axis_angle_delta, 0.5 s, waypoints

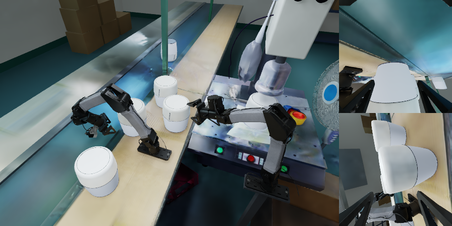R 222 163 191, 34 85 -39, -14 -37 -92, 92. L 22 611 80, 51 -30 -81, 60 80 7, 92. Camera -615 -27 910, 70 28 -65, 36 -93 0

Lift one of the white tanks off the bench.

right position: 0.0 0.0 -0.1; rotation: -0.75 0.66 -0.11 0.1
left position: 0.6 -2.0 0.6; rotation: -0.92 -0.33 0.22 7.6
